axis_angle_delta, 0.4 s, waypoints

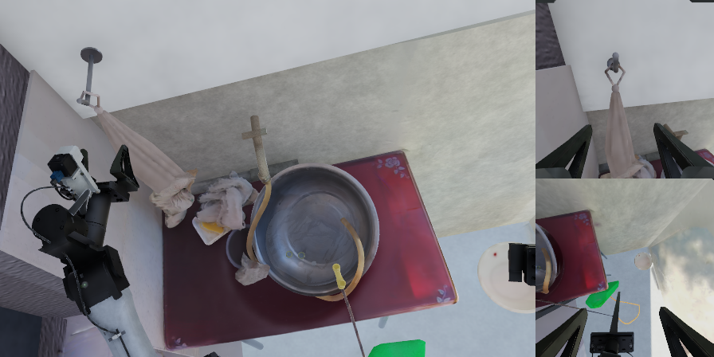R 277 -354 321, 49 -1 -87, 2 -100 3, 92. L 356 446 558, 99 9 4, 9 -100 1, 82. Camera 7 -25 1154, 44 22 -87, 11 -98 -19

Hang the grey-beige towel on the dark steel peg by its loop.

right position: 0.0 0.0 0.0; rotation: 0.05 -0.99 0.12 0.1
left position: -1.3 -0.1 -0.7; rotation: -0.29 0.59 -0.76 0.5; gripper: 8.3
